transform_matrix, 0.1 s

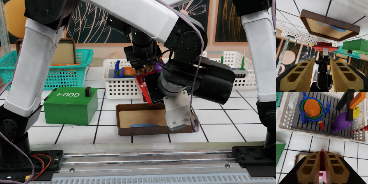R 306 -4 128, 56 -8 -83, 15 -97 19, 9. L 84 -44 146, 86 -1 -51, -13 96 -24, 35. Camera -572 51 403, 93 -4 -37, -4 -100 0
right matrix: 0.816 0.153 0.557 0.306 0.234 -0.969 -0.076 -0.004 0.528 0.193 -0.827 0.128; gripper: 0.009
left matrix: -0.496 -0.134 0.858 0.084 -0.275 0.961 -0.009 -0.044 -0.824 -0.240 -0.514 0.146; gripper: 0.035

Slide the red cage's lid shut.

right matrix: 0.807 0.129 0.576 0.310 0.228 -0.968 -0.102 -0.009 0.545 0.214 -0.811 0.138; gripper: 0.000
left matrix: -0.493 -0.136 0.860 0.085 -0.259 0.966 0.004 -0.040 -0.831 -0.221 -0.511 0.147; gripper: 0.034
